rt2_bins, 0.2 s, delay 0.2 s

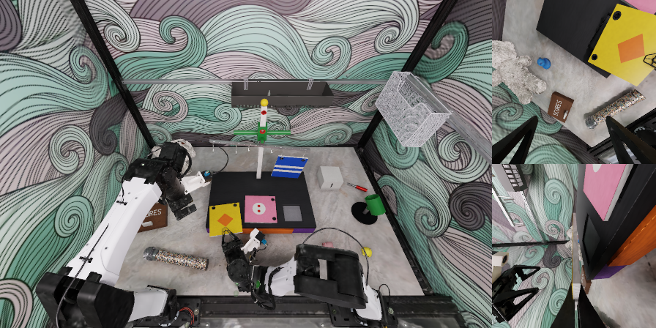R 227 128 95, 91 39 -9, -9 -4 -100, 5. L 290 266 211, 31 3 -95, -81 -52 -28, 96. Camera -55 59 792, 65 0 -76, 0 -100 0

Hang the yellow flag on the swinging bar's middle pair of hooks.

0 128 128 128 128 128 128 255 128 128 128 128 128 128 0
